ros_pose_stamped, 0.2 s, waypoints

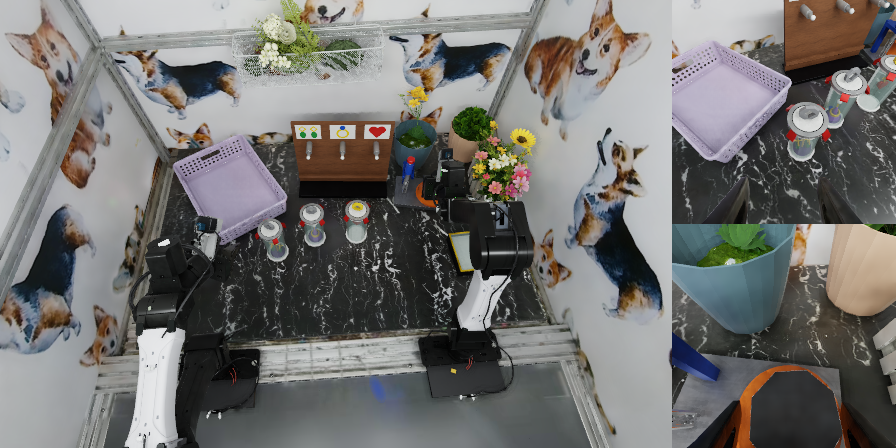R 485 -336 83, 81 -8 -57, -9 -100 1, 67. L 226 248 234, 80 -35 -49, -40 -92 0, 47. Camera -197 1 977, 52 -1 -85, -6 -100 -2
right_pose: {position: {x: 0.4847, y: -0.3360, z: 0.0830}, orientation: {x: 0.887, y: -0.036, z: 0.461, w: 0.024}}
right_gripper: {position: 0.0669}
left_pose: {position: {x: 0.2257, y: 0.2475, z: 0.2337}, orientation: {x: 0.846, y: -0.175, z: 0.493, w: 0.104}}
left_gripper: {position: 0.0470}

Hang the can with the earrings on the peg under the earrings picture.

right_pose: {position: {x: 0.4849, y: -0.3365, z: 0.0833}, orientation: {x: 0.887, y: -0.036, z: 0.460, w: 0.021}}
right_gripper: {position: 0.0271}
left_pose: {position: {x: 0.2256, y: 0.2469, z: 0.2329}, orientation: {x: 0.847, y: -0.176, z: 0.491, w: 0.104}}
left_gripper: {position: 0.0479}
